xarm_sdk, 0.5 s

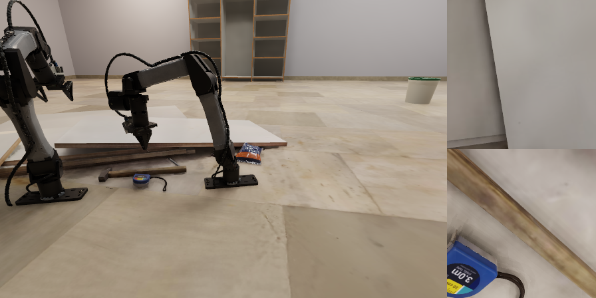R 110 11 125, 0 0 -100, 69 -72 0, 0. L 272 354 295, 45 0 -89, 1 -100 1, 93. Camera -738 -174 430, 92 -14 -36, -15 -99 -1
right.set_servo_cartesian([109.7, 11.3, 125.4, 179.9, 0.1, 43.9])
right.set_gripper_position(3)
left.set_servo_cartesian([271.8, 354.2, 295.5, 179.3, -26.6, 1.0])
left.set_gripper_position(850)

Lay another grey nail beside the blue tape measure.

right.set_servo_cartesian([56.9, 132.5, 69.6, 179.5, 0.1, 59.0])
right.set_gripper_position(0)
left.set_servo_cartesian([271.8, 354.1, 295.7, 179.3, -26.6, 1.0])
